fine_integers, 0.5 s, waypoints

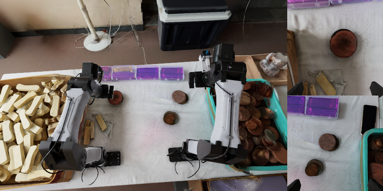R 275 -277 292, 44 -1 -90, -1 -100 0, 95. L 305 198 186, 36 -5 -93, -11 -99 1, 95. Camera -86 -7 872, 47 -1 -88, -6 -100 -2
27456,-27677,29202,30568,-221,7050,9460,30535,19814,18617,30571,-1746,5687,9460

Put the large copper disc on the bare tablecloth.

27448,-27675,29198,30570,-221,7045,9460,32566,17193,6346,30546,-2482,5127,9460
